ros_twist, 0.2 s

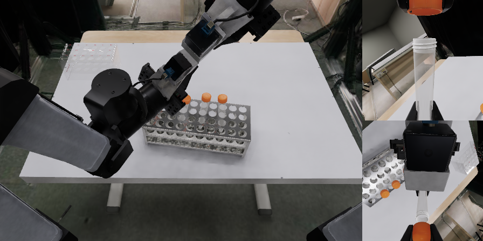R 300 -39 289, 25 37 -89, 55 70 45, 20. L 332 -3 198, 73 -68 6, -58 -67 -47, 14. Camera -56 14 549, 59 0 -81, 0 -100 0

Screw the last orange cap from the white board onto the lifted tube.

right_twist: {linear: {x: 0.000, y: 0.002, z: 0.000}, angular: {x: 0.00, y: 0.00, z: 0.00}}
right_gripper: {position: 0.009}
left_twist: {linear: {x: 0.001, y: 0.003, z: 0.000}, angular: {x: 0.00, y: 0.00, z: 0.00}}
left_gripper: {position: 0.000}
